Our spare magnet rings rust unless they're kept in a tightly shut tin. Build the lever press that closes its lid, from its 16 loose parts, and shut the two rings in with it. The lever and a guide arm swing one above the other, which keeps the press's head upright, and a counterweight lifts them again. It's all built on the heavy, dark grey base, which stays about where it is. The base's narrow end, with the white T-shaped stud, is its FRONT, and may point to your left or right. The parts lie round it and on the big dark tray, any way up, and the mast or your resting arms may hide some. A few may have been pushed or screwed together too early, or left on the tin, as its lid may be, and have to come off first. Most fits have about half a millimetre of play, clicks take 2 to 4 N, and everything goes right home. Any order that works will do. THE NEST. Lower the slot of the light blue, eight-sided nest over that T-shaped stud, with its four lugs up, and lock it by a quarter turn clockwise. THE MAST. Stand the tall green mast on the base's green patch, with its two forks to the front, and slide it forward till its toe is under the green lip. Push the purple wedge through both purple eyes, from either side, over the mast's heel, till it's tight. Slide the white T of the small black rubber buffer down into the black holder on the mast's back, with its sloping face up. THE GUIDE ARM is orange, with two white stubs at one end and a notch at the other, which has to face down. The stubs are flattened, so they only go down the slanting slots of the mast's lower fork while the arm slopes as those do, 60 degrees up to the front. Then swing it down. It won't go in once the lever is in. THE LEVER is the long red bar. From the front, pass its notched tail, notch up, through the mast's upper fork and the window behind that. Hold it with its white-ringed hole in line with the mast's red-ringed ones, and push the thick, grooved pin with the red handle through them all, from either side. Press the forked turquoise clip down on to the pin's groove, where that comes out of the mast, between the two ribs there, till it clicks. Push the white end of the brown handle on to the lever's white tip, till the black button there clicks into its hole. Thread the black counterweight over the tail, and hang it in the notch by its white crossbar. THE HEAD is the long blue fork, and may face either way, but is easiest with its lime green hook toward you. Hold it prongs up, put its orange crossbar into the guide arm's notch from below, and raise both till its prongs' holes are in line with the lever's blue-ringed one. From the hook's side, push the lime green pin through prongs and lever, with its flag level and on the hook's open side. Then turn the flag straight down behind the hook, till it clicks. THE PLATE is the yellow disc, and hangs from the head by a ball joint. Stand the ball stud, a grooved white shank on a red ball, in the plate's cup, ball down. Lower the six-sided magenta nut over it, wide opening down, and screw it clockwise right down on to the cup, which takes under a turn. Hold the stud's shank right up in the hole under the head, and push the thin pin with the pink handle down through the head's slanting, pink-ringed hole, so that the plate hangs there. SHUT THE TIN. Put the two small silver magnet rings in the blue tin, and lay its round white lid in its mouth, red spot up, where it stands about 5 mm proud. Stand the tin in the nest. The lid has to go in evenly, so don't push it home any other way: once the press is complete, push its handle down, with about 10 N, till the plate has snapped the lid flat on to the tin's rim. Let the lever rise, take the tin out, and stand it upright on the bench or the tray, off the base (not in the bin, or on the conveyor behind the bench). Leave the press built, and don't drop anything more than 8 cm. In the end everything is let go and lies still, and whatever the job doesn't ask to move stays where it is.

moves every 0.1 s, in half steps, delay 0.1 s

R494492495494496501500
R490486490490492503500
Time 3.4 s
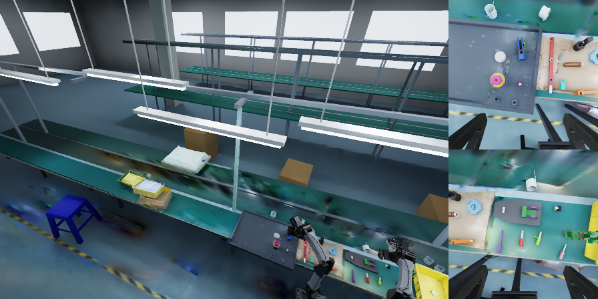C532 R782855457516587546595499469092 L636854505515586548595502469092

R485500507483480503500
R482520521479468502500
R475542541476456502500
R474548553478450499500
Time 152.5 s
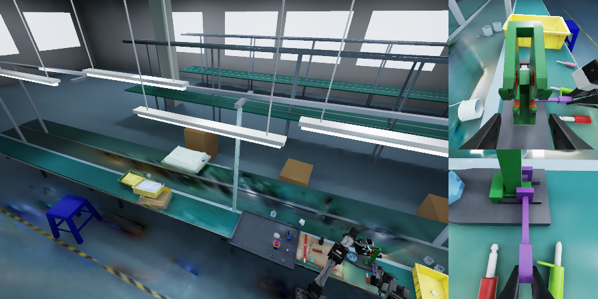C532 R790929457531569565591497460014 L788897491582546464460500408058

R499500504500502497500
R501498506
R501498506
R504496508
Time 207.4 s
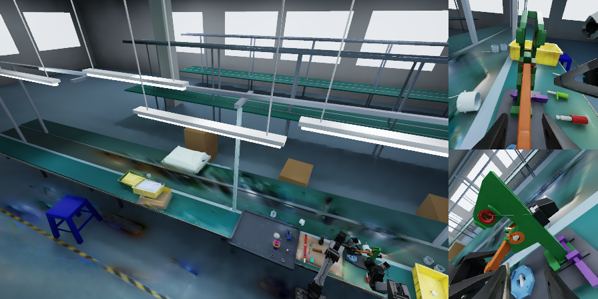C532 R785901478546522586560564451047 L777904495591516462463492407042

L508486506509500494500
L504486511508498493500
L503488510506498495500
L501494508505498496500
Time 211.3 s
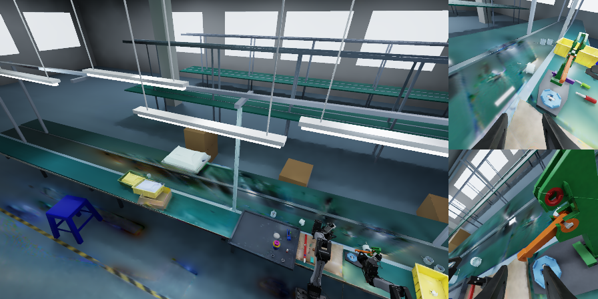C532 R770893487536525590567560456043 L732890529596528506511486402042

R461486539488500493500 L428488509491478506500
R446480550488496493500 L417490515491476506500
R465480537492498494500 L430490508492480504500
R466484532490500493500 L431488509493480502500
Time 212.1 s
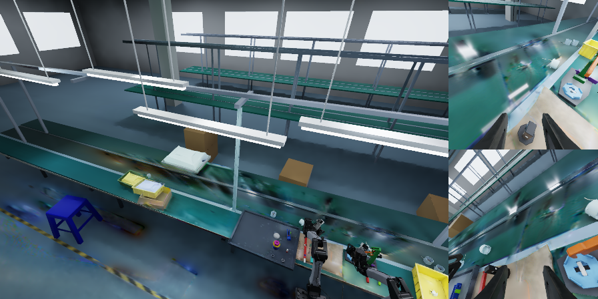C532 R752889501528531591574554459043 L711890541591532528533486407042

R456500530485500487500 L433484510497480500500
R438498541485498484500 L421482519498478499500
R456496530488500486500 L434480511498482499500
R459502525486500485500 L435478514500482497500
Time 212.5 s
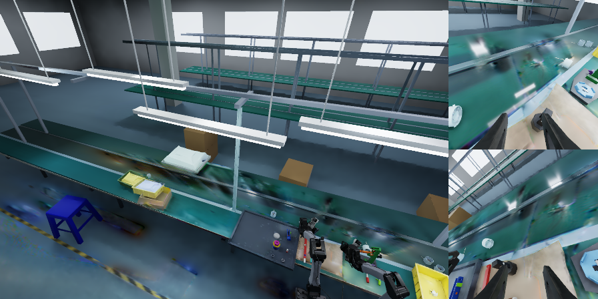C532 R743888506526535590577549459043 L700891546587533537543487411042

R457508525486500482500 L437476518502482497500
R437508535483498480500 L425474527505478496500
R454506526486500482500 L437474521502482497500
R458510524487502480500 L437476525504482495500
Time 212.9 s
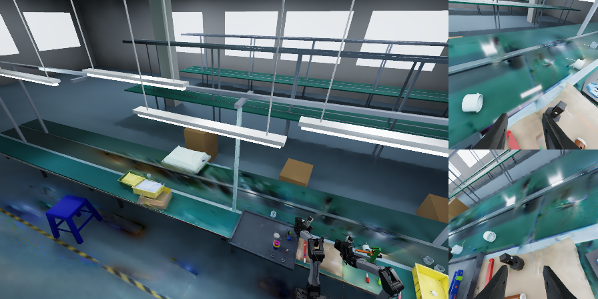C532 R733890511524539589581543460043 L690890550583533546551489415042

R457516521485502479500 L436476530504484495500
R439520529484500478500 L424474539506480495500
R454516518487500480500 L439480532505484496500
R460518518487502478500 L440488528504486495500
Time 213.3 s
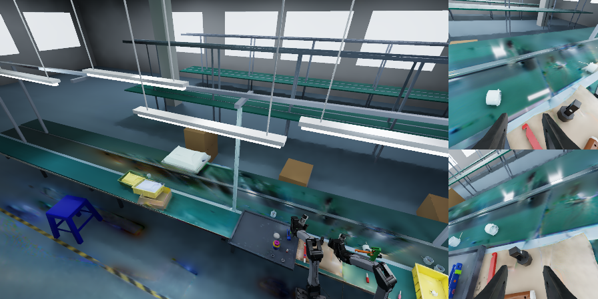C532 R723892516524542588585536460043 L679887556578531554559492420042

R457524521485502477500 L441488529502486494500
R440528528485500474500 L429484535505484494500
R457524515487500478500 L444486526503488492500
R462530511488502476500 L453486520503490492500
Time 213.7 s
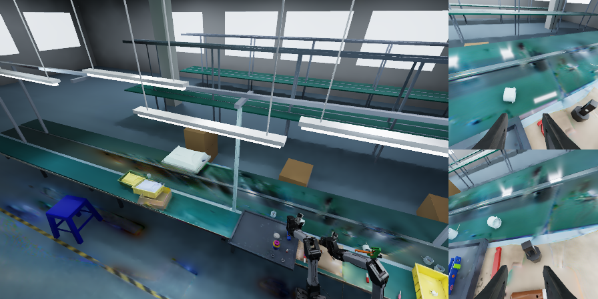C532 R713896520524545586588528461043 L670887561574529561565494424042

R463534517488504476500 L461486516502492494500
R447540525487502473500 L457484518503492492500
R460532513489502477500 L463486513502494494500
R466538509489502477500 L468488509502496494500
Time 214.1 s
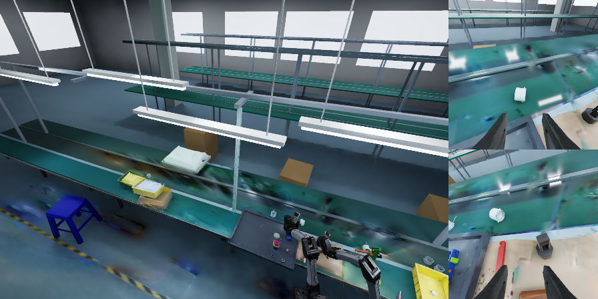C532 R704901524525547585590520462043 L663886564571526565568496427042

R467540515491502476500 L475488507500498493500
R452548524489502474500 L474486508500498493500
R465542514489502477500 L479488505500498493500
R468548509489502477500 L479490502500498493500
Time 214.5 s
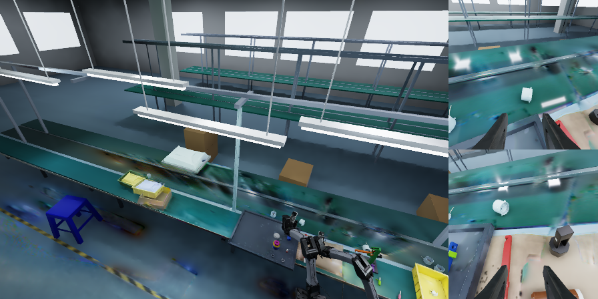C532 R695907528527548584592514463043 L659885566569525568570497429042

R472550514492502477500 L481490499500498493500
R469550522494502478500 L481492499498500493500
R471558516492502477500 L487492498498500493500
R477552511491502478500 L491494496498502493500
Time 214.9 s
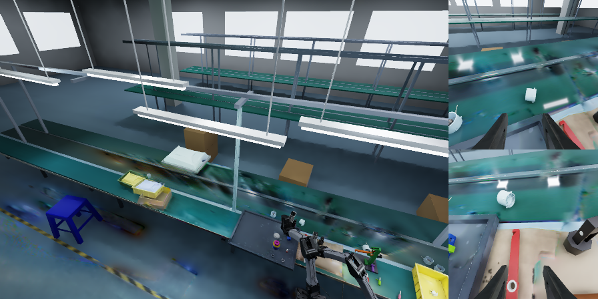C532 R688915531528549583593508464043 L657884567568524569572498430042

R487538508494504481500 L498496493496502492500
R494532508496504482500 L498496493496502492500
R498530506497504483500 L498496493496502492500
R499528504496504485500 L498496493496502495500
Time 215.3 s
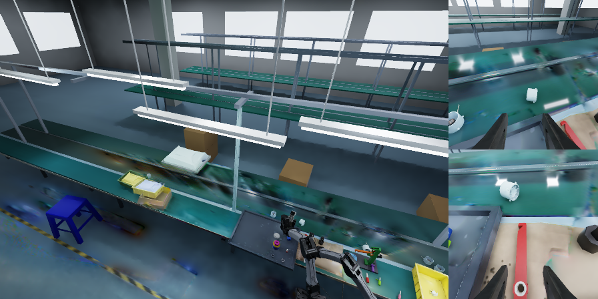C532 R685920534529549582593505464043 L656884567568524570572498431042

R500526503496502485500 L498496493496502495500
R499522502496502485500 L499498494
R499520502498502486500 L502498494
R498520503497504488500 L502498497
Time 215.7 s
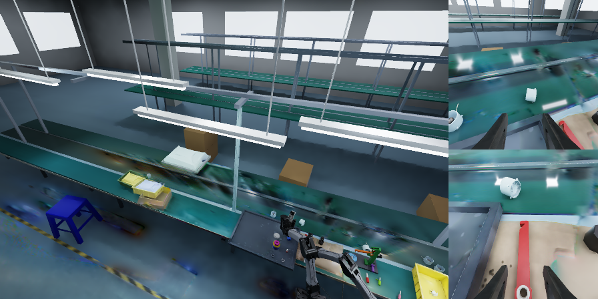C532 R684923535529549582593503465043 L656884567568523569572496431042

R500522503497504488500
R502522501497504488500
R505520496497504488500
R506516495497504488500
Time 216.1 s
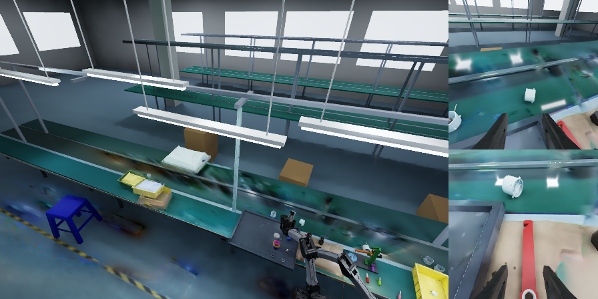C532 R682925537529549582594503465043 L656884567569523569571495430042

R506512495497504488500
R506510495497504488500
R506510495497504488500
R508512493497502488500
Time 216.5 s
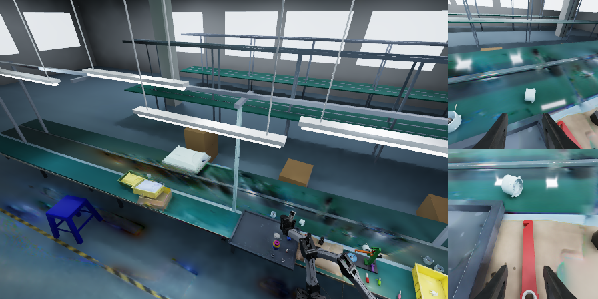C532 R682926537530549582593502464043 L656884567569523569571495430042

R506510495497502490500
R505504496
hold
hold
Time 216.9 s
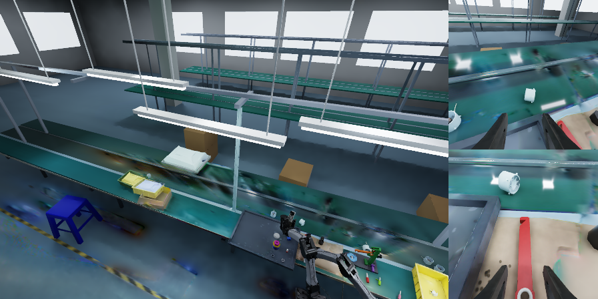C532 R683927536534549581593497463043 L656884567569523569571495430042

hold
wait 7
R494490481493498502500
R492484460488498503500
R483482443481498506500
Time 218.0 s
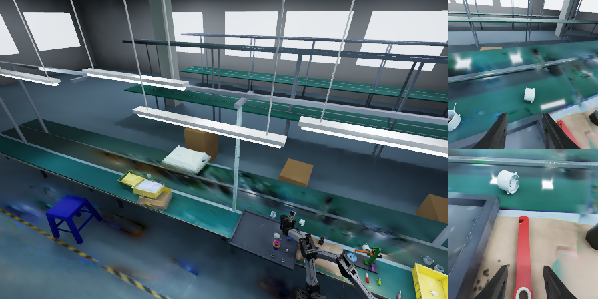C532 R683928535534549580593495463043 L656884566569523569571494430042

R474474434479498512500
R470462433480500517506
R470454440480500520506
R479454457486502519500
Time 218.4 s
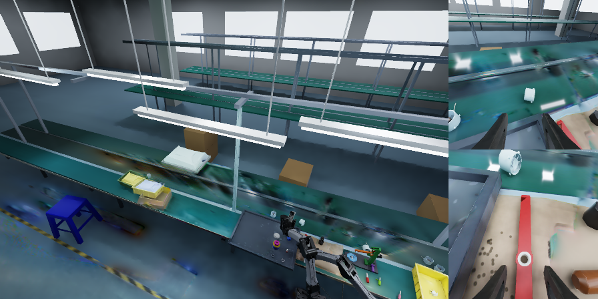C532 R679930526533558575593491466047 L656884566569523569571494430042

R482452464489504519500
R485452467491504518500
R486452472493504517500
R485450474494504518500
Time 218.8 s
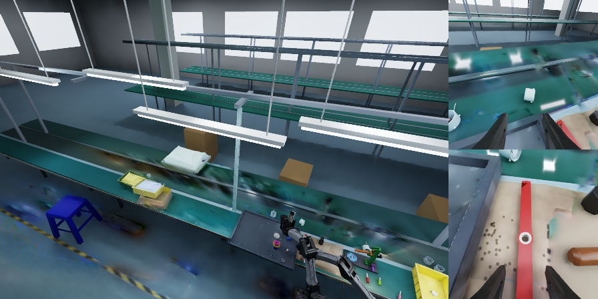C532 R677930520532564570593491465048 L656884566569523569571494430042

R487450478495504521500
R489452482496504519500
R494456491498504516500
R498462496499504514500
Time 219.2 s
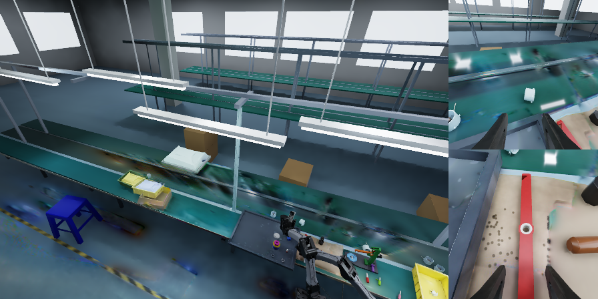C532 R676929518531567567593493465048 L656884566569523569571494430042

R502466501498504513500
R503470502498504513500
R502468504499504512500
R502470501499502512500
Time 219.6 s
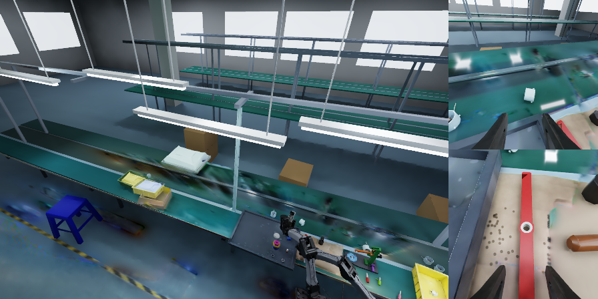C532 R675929517530568567593494464048 L656884566569523569571494430042

R502472501500502510500
R503474500500502510500
R504472501500502510500
R503474500500502510500
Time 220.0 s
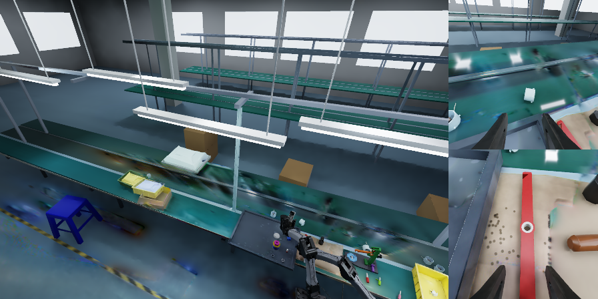C532 R675929517530569566593494465048 L656884566569523569571494430042

R506474499501502508500
R507476500501504506500
R507486498
R504502498
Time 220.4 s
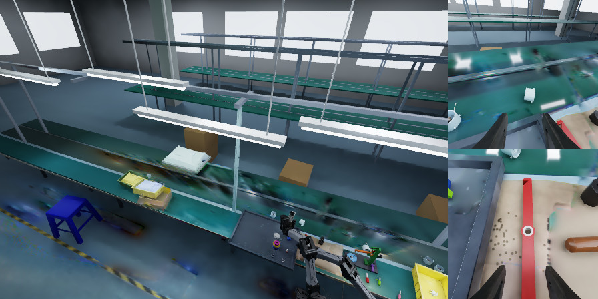C532 R675925518527569567593499464048 L656884566569523569571494430042

R502508497
R501506498
R500506500
R500506500
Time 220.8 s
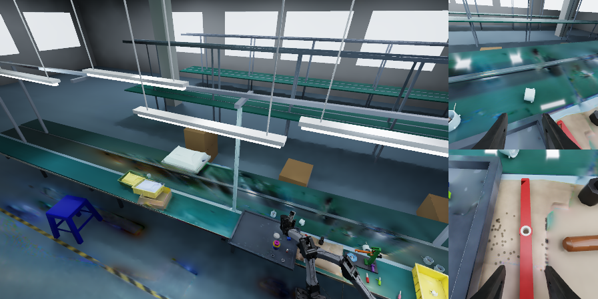C532 R676925518528570566593498463048 L656884566569523569571494430042

R500504500
R499504502
R499504502
R499504502
R499504502
R498506506
R499510512
R502514514
R504522515
R508532513
R507536515
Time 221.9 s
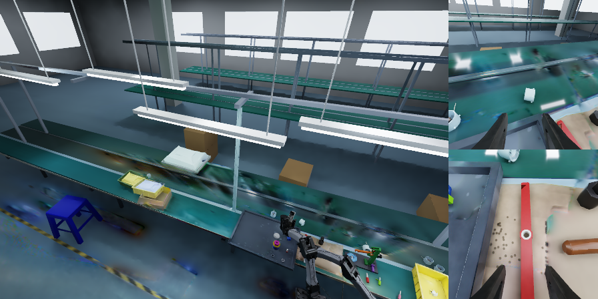C532 R676924519528569567593500462048 L656884566569523569571494430042

R505540514
R504542515
R503540517
R499538519
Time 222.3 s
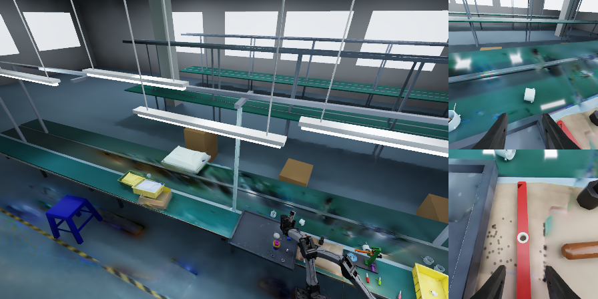C532 R678926520529570566592498461048 L656884566569523569571494430042

R497536520
R496536522502494501500
R498534523502494501500
R498536523
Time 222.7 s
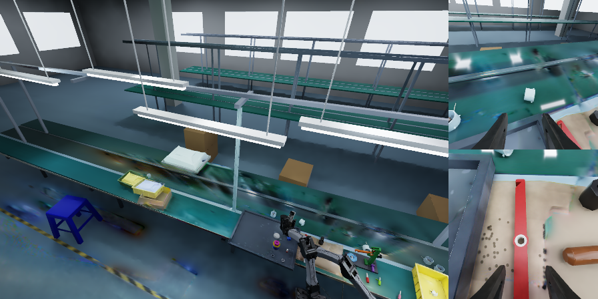C532 R679928522529570565592498461048 L656884566569523569571494430042

R497538518
R496538512
R493534510
R493530510
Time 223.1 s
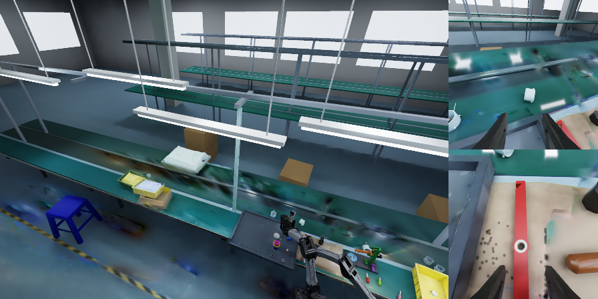C532 R680929523529570565592498462048 L656884566569523569571494430042

R491528508
R494528508
R495526506
R496516505
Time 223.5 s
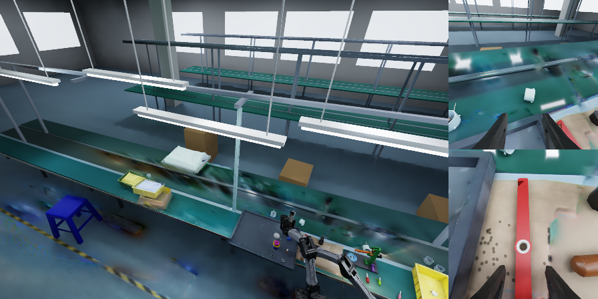C532 R679931524528570566593498463048 L656884566569523569571494430042

R498506503
hold
hold
hold
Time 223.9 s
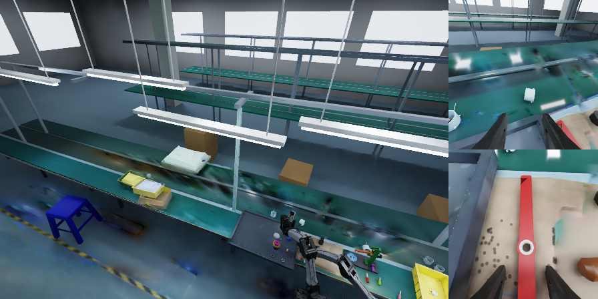C532 R678932524527570566593498464048 L656884566569523569571494430042

hold
R501502498498500499460
R501502498498500499460
R501502498500500500471
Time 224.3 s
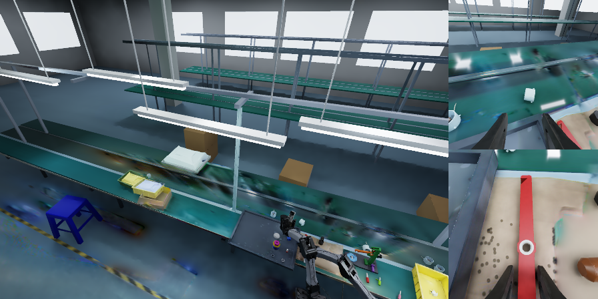C532 R678932524527570566593498464024 L656884566569523569571494430042

R501500498500500500483
R501500498500500500483
R501500498500500500483
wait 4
R501496498
R502490497
R502482497
R504476495
R505464496
R505450496499502502490
R510424503501504506490
R517398507506506509490
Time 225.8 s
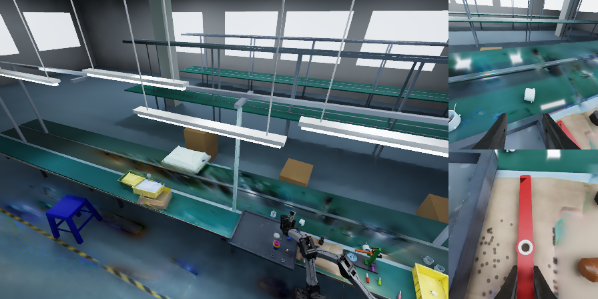C532 R678932524527570566593498464018 L656884566569523569571494430042

R527372515513510517490
R533348519518514523490
R535336521521516528490
R524370511518514523490
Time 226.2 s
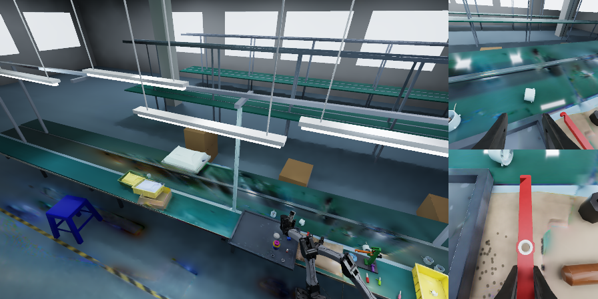C532 R683923527526570567592503460018 L656884566569523569571494430042

R535390503516514522490
R544406498515516523490
R553400502517520527490
R562384514528524536490 L503500480495502496500
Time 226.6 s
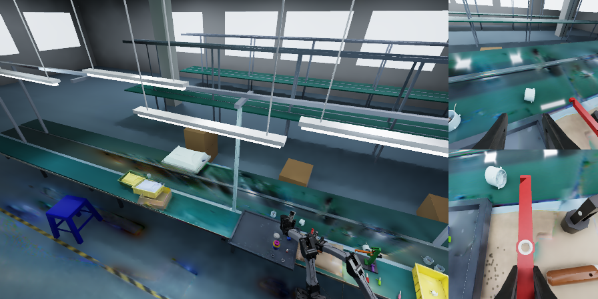C532 R689914527526569567588511455018 L656884566569523569571494430042

R567376517535526541490 L505502459489504494500
R555388513533522539490 L506502452488506493500
R548404513531522538490 L530514440478510489483
R544420510533520537490 L553528435472514484483
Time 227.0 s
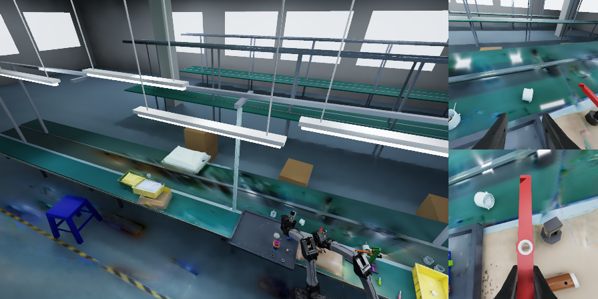C532 R702906528526568569580524445018 L656881564569524569572494430038

R551430505530522537490 L575540426465516479491
R531430508527516530490 L564538440470514483500
R537432507531518533490 L574534440469516482500
R544440500531518533490 L576532437467516481500
